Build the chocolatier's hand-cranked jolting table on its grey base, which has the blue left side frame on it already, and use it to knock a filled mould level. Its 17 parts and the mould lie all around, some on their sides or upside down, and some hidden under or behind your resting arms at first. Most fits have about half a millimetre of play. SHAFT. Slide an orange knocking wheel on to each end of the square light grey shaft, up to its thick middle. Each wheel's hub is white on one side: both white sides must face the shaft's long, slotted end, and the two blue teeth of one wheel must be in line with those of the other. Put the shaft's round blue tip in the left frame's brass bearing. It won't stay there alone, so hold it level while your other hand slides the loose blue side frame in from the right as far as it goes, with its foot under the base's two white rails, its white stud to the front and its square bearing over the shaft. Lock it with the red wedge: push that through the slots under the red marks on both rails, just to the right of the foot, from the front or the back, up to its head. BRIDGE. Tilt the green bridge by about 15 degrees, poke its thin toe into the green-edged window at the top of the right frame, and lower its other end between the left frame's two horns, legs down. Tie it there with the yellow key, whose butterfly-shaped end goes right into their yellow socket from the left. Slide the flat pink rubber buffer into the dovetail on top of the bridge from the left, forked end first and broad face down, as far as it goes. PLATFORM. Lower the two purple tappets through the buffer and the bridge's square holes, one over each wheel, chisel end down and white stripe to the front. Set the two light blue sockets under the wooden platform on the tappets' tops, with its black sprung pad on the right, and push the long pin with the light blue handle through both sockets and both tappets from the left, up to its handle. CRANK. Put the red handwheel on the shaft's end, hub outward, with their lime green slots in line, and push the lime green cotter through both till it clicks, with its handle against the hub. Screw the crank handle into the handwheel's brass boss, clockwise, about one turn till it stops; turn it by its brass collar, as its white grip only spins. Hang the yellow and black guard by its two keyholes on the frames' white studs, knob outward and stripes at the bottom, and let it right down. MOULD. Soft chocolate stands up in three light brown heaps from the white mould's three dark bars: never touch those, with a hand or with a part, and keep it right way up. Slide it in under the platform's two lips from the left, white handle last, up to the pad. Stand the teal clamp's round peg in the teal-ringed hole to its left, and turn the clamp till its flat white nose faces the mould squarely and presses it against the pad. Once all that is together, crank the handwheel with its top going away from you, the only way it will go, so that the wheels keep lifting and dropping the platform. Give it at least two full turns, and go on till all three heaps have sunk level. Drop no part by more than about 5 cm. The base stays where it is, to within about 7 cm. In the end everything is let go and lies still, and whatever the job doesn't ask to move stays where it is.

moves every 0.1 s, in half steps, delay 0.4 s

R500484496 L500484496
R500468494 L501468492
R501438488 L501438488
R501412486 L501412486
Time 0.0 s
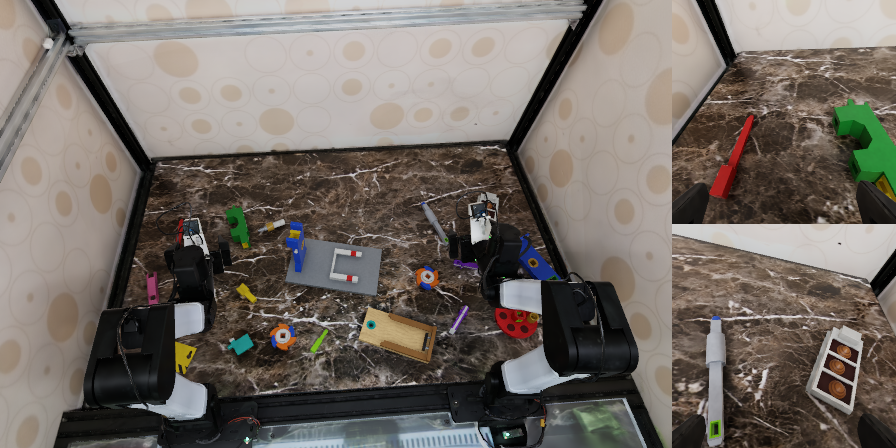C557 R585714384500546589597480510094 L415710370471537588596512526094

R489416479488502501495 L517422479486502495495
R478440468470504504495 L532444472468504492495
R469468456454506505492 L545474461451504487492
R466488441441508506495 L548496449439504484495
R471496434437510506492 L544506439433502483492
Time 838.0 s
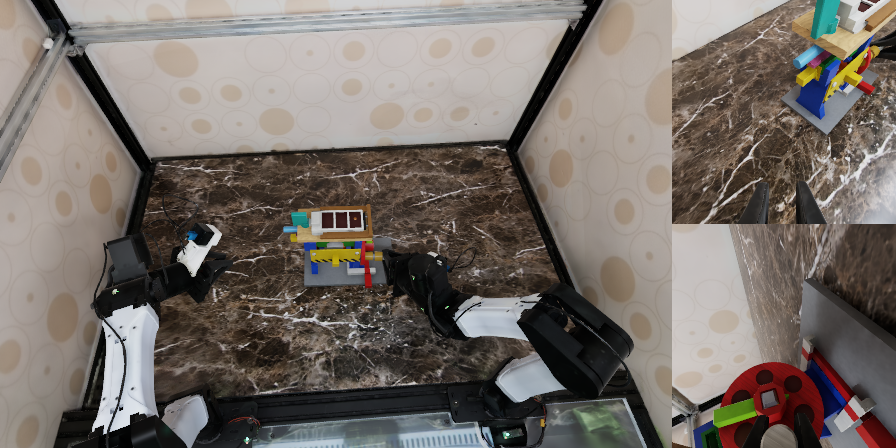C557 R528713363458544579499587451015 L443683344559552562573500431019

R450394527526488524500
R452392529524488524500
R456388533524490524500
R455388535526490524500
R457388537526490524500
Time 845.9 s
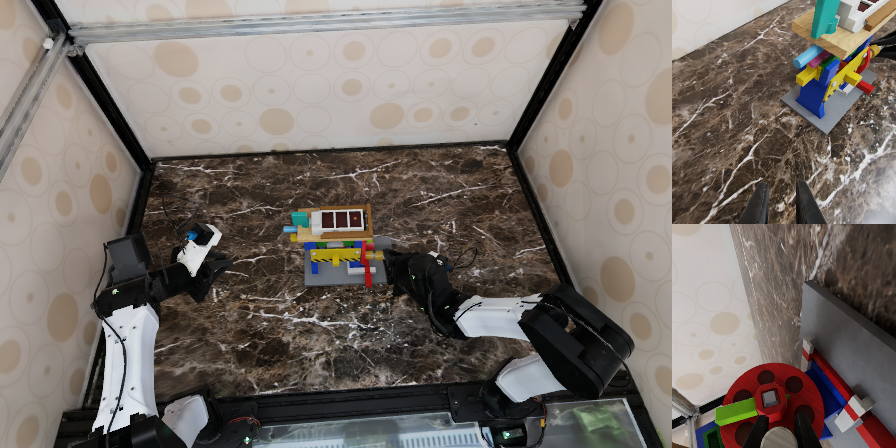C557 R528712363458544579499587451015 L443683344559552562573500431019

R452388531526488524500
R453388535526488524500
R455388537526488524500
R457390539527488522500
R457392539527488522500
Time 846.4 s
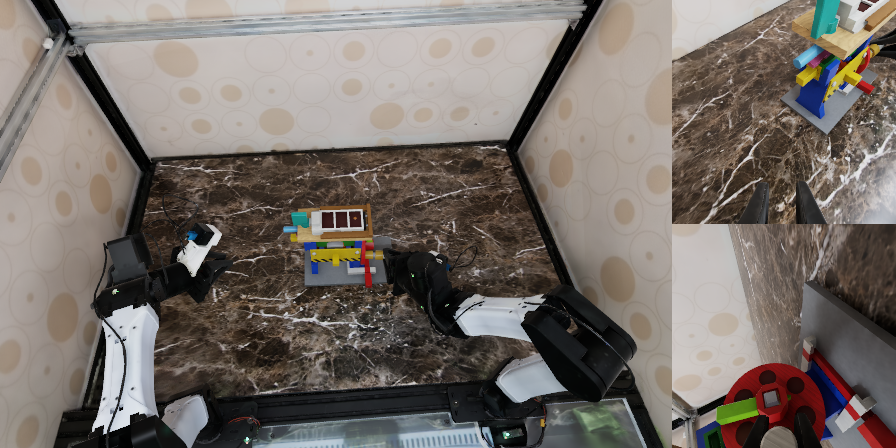C557 R529712364459546579500586450015 L443683344559552562573500431019

R458408533521486519500
R460422527517486515500
R462420533519488515500
R463418538521488516500
R465414546523492516500
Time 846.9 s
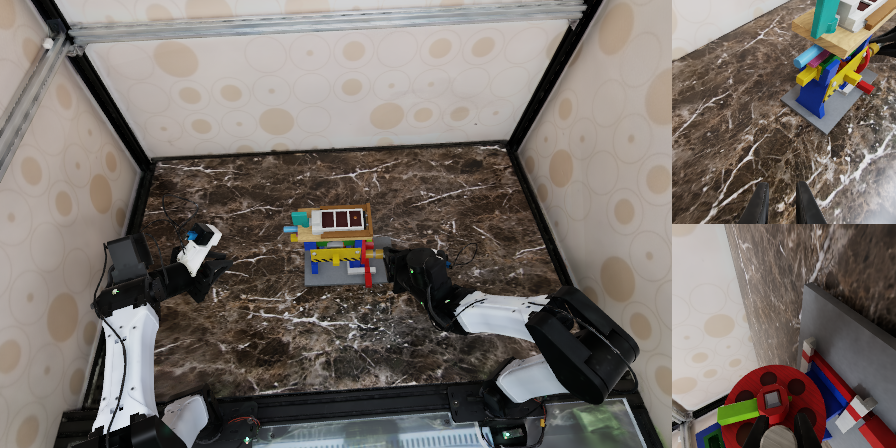C557 R529712364459548577501585447015 L443683344559552562573500431019

R468408554525494518500
R468414554525496516500
R470422554523496516500
R472428554521496514500
R474432556521496514500
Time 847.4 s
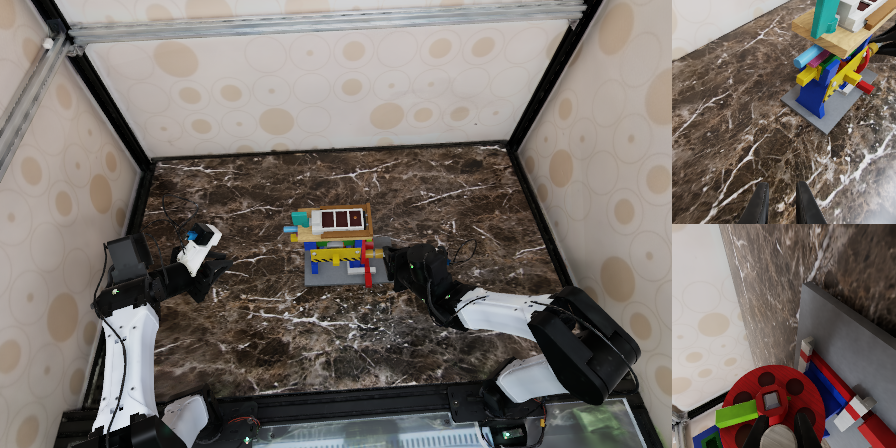C557 R528712365458551575503584445015 L443683344559552562573500431019

R474438554519496513500
R476446554517496511500
R476450552517496511500
R476454552517498509500
R476450552519498511500
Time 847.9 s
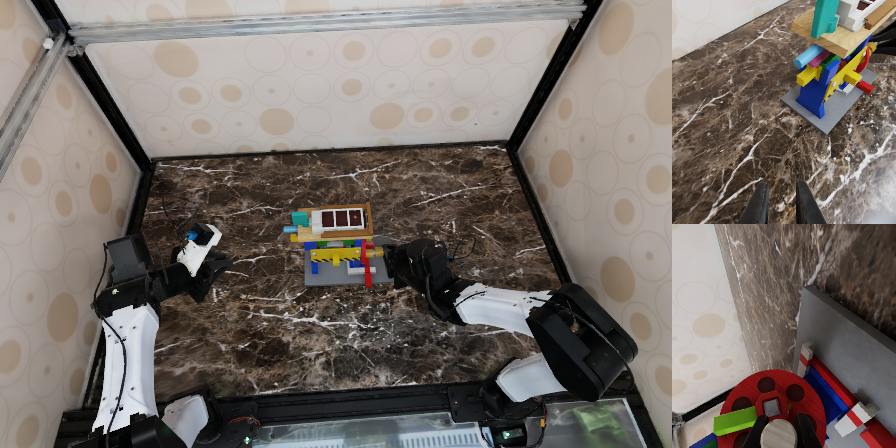C557 R528713367458553574505582443015 L443683344559552562573500431019

R474448554519498511500
R470448554519496511500
R466442554521494514500
R462436553521492516500
R458430553525492518500
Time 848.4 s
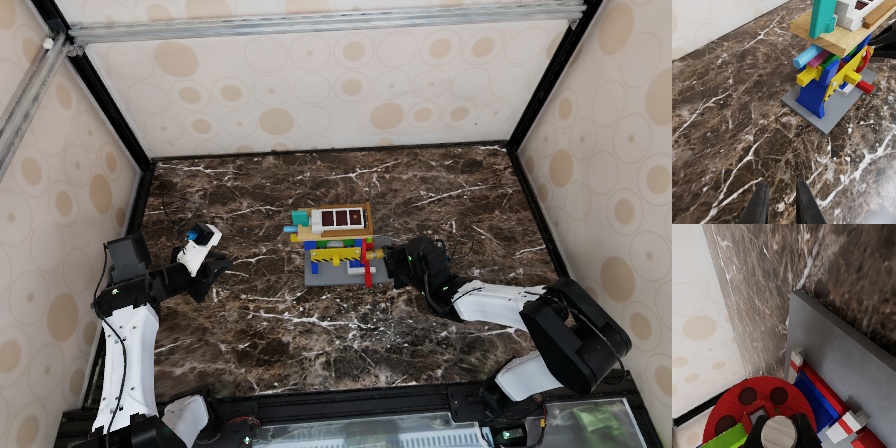C557 R529716367458556571507580441015 L443683344559552562573500431019

R456426553525490520500
R456426551527492520500
R458426551527492518500
R458426551527492518500
R458424551527492518500
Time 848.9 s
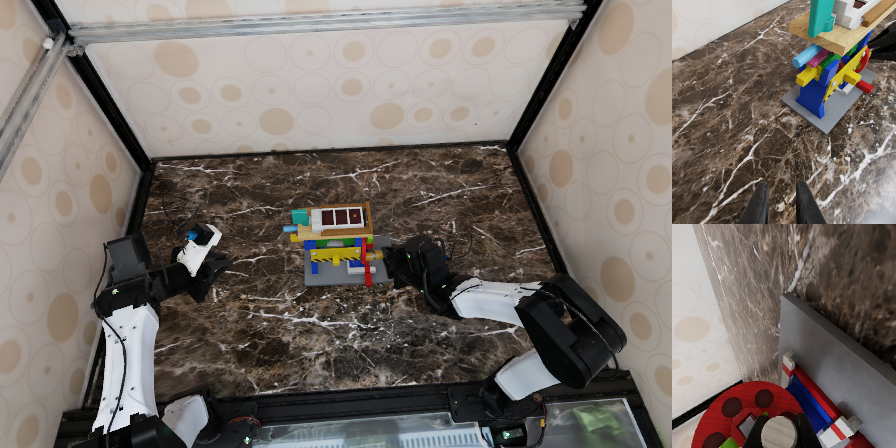C557 R528717367458558570508579439015 L443683344559552562573500431019

R458426551527492518500
R458426551527492518500
R458424551527492518500
R458424551527492518500
R455480511527490520500
R452534471527488522500
R454526471527488522500
R452516473513484515500
R452510473502478506500
R454510471496476502500
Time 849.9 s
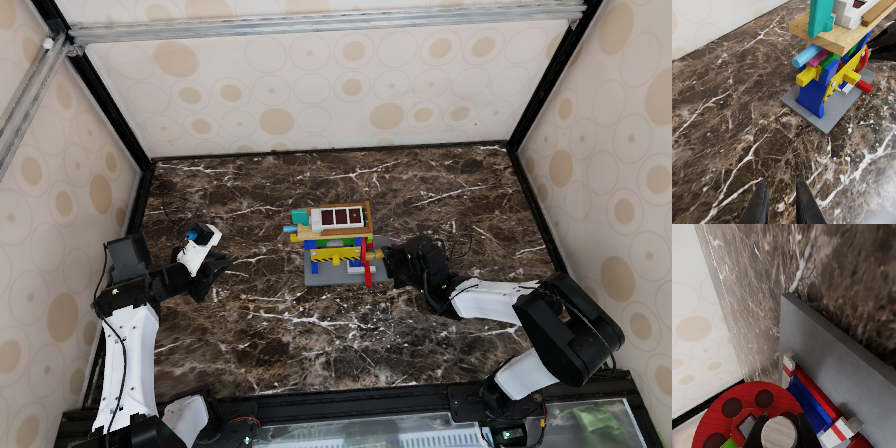C557 R528718368456551574503583445015 L443683344559552562573500431019

R450500470498474504500
R446488470499474508500
R442478472503472510500
R440468474505472512500
R439462478507474513500
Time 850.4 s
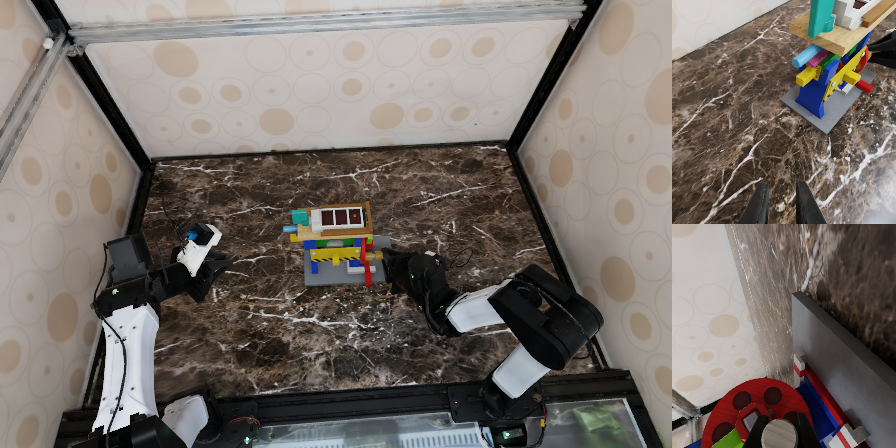C557 R528718367457542580497588453015 L443683344559552562573500431019

R439456480509474513500
R439450482509474515500
R439446484511474515500
R439442484513474517500
R439440486513476517500
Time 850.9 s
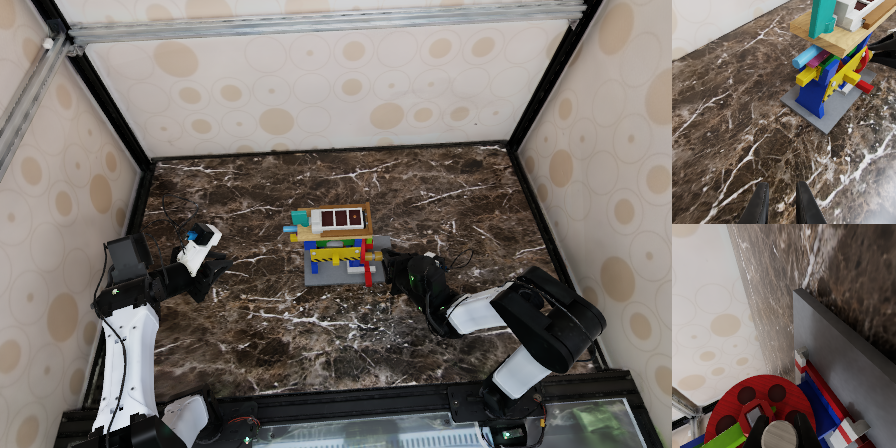C557 R528716366458541581496588453015 L443683344559552562573500431019

R439436490513476517500
R438430492515476519500
R438426494517476519500
R438422498517478521500
R438420498519478521500
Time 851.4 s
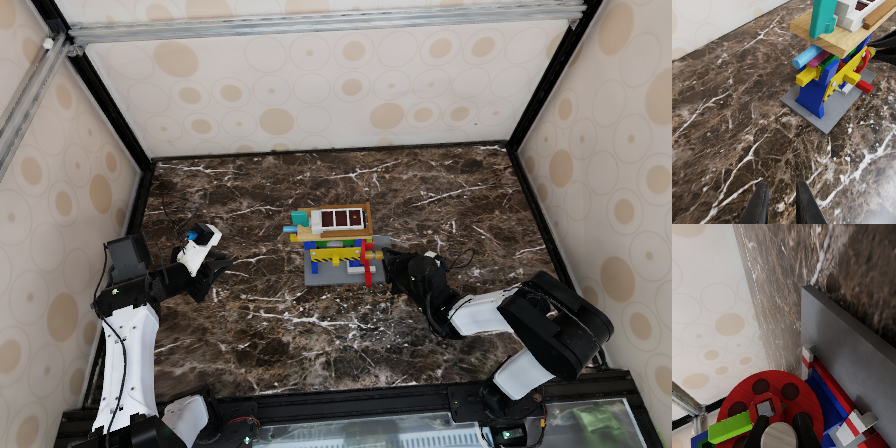C557 R528714366458540581495589454015 L443683344559552562573500431019

R440416500519478521500
R442424498515478519500
R446432496513480517500
R451450491507478511500
R457468483502478506500
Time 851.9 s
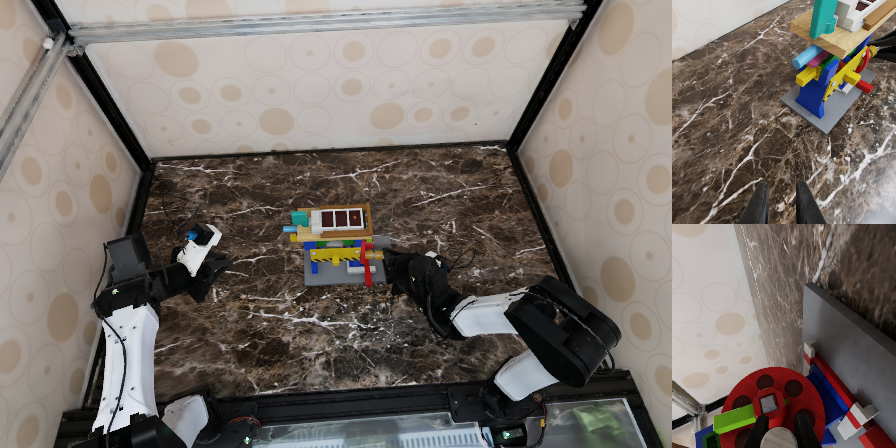C557 R528713365458541581496589454015 L443683344559552562573500431019

R461486479496478502500
R468506474490478497500
R468506476492478499500
R467504478494480500500
R465504478494480500500
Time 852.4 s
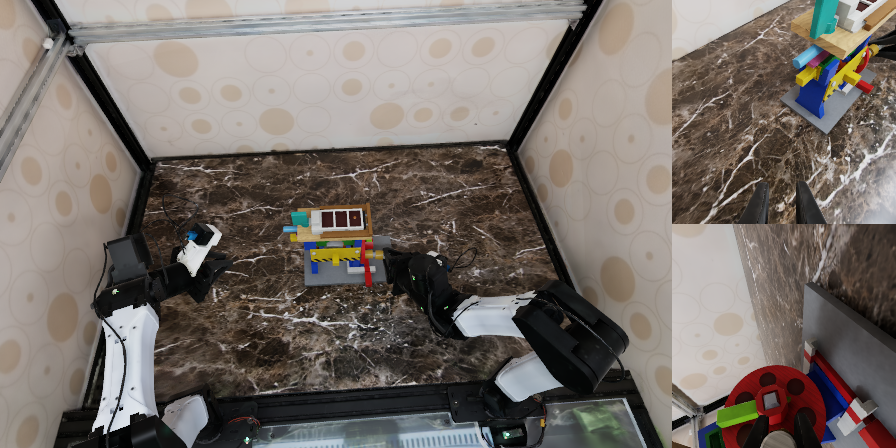C557 R529713364458543580498588452015 L443683344559552562573500431019

R465504478494480500500
R467504478494480500500
R467504478494480500500
R467504478494480500500
R465504478494480500500
R461478487502480506500
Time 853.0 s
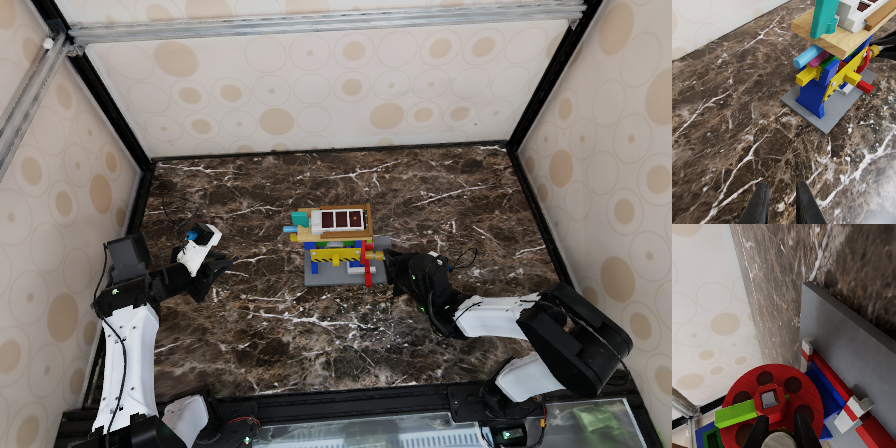C557 R529713364458544580498587451015 L443683344559552562573500431019

R454452497509482513500
R449426508517484519500
R442398520526484526500
R446394522526486526500
R446392524526486524500
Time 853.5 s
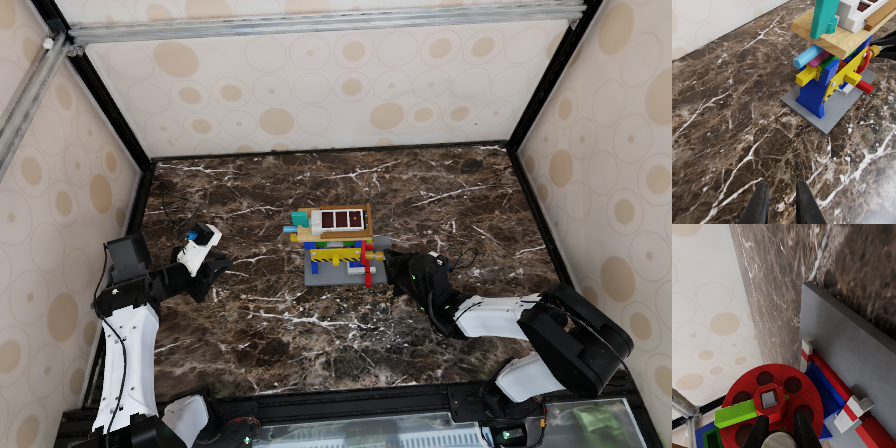C557 R529713364458544580498587451015 L443683344559552562573500431019

R450388529526486524500
R450388531526488524500
R452386533526488524500
R453386537526488524500
R455388539526488524500
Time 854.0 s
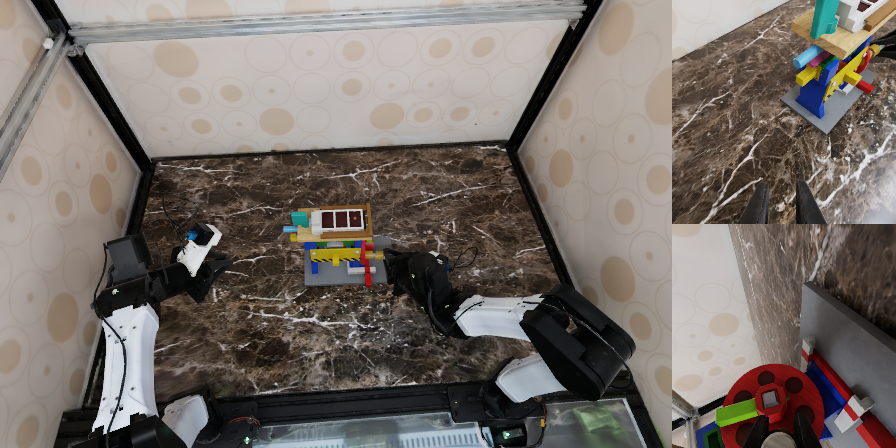C557 R529712364459545579499587450015 L443683344559552562573500431019

R457390539527488522500
R458404533523486520500
R458416529519486517500
R460418533519486517500
R461420535519488515500
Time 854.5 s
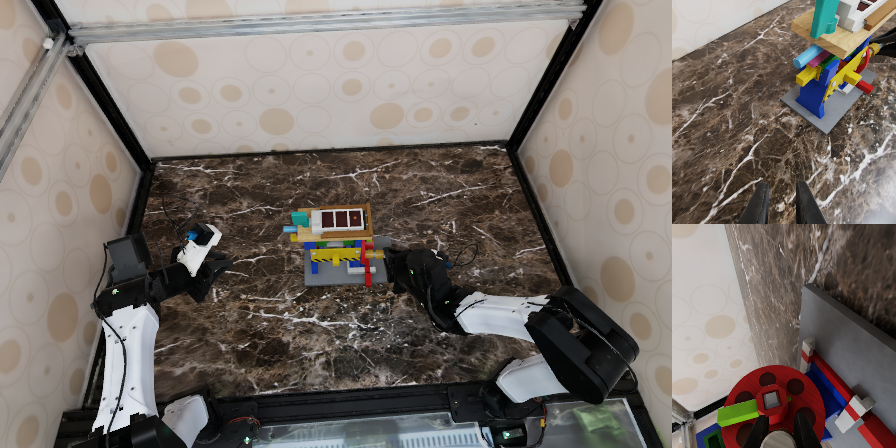C557 R529712364460548578501585448015 L443683344559552562573500431019

R463412546523490516500
R466406554527494518500
R468412554525494518500
R468420554523494516500
R470426554523496516500
